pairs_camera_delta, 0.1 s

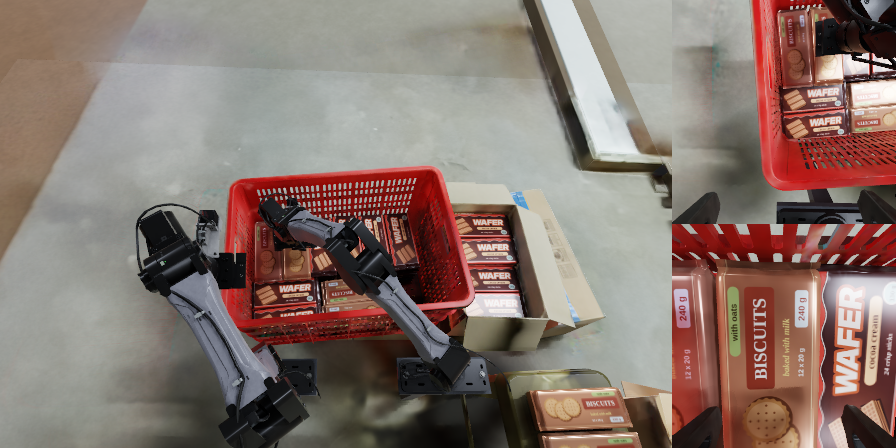R -120 50 1143, 0 17 99, 100 -9 1, 79. L -241 97 765, 0 12 99, 100 -3 0, 91. Camera 1480, 0 -48 -88

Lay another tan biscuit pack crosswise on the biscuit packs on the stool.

R: position x=-10 y=+7 z=+9 rotation rx=+0.1 ry=-1.1 rz=+0.6 grip=-1 | L: position x=+0 y=+0 z=+0 grip=+1
